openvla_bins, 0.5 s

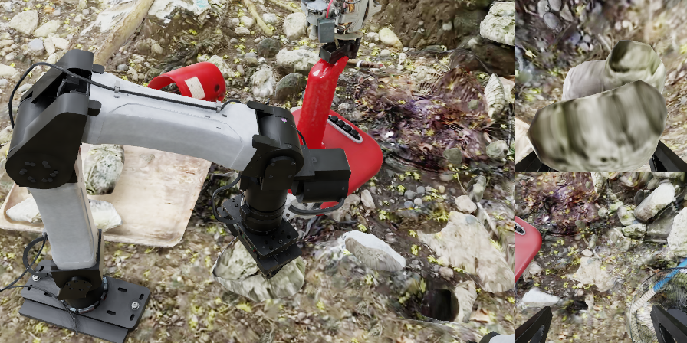R 419 -48 654, 12 18 98, 96 22 -15, 95. L -5 124 782, -10 65 76, 56 66 -49, 81. Camera 779, 0 -62 -79

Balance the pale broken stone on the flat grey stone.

128 128 128 128 128 128 255 128 128 128 127 129 128 254
